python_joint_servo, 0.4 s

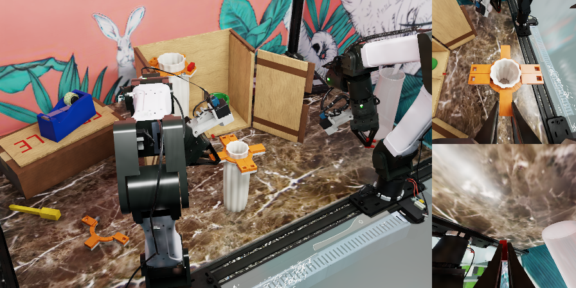R joints -3 73 43 -73 14 -46, 129 -348 65, -23 -22 -95, 70 -72 -1, 10. L joints -23 73 59 -64 42 71, 174 103 170, -13 -68 -72, -99 17 2, 20. Camera -474 480 797, 67 -40 -62, -51 -86 0
right.servo_j([-0.056, 1.273, 0.755, -1.269, 0.251, -0.802])
right.gripper.move(0.010)
left.servo_j([-0.402, 1.281, 1.035, -1.111, 0.728, 1.242])
left.gripper.move(0.020)

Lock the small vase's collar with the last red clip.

right.servo_j([-0.056, 1.162, 0.811, -1.353, 0.060, -0.906])
right.gripper.move(0.000)
left.gripper.move(0.007)
